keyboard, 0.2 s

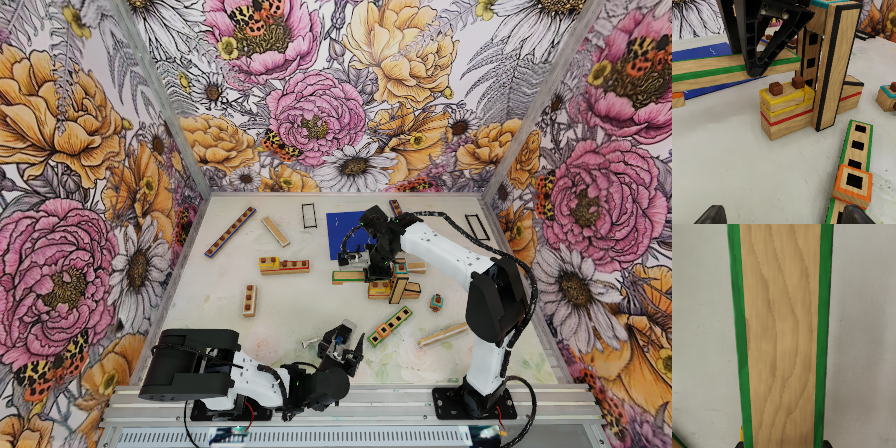R 99 757 436, -27 96 2, -5 -4 100, 31. L 48 759 269, 48 21 85, 88 -3 -48, 54. Camera 866, 1 77 64, 100 -1 0

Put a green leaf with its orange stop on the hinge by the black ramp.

R> x31 L> f1
